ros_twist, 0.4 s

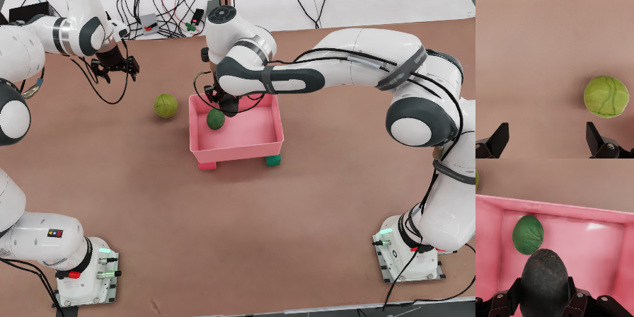R 425 25 246, 2 -1 -100, 16 -99 1, 55. L 585 404 203, 0 0 -100, 2 -100 0, 89. Camera -216 18 1115, 45 -1 -89, -7 -100 -2

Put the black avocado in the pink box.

right_twist: {linear: {x: -0.090, y: 0.088, z: -0.191}, angular: {x: 0.00, y: 0.00, z: -0.22}}
right_gripper: {position: 0.015}
left_twist: {linear: {x: 0.000, y: 0.000, z: 0.000}, angular: {x: 0.00, y: 0.00, z: 0.00}}
left_gripper: {position: 0.089}
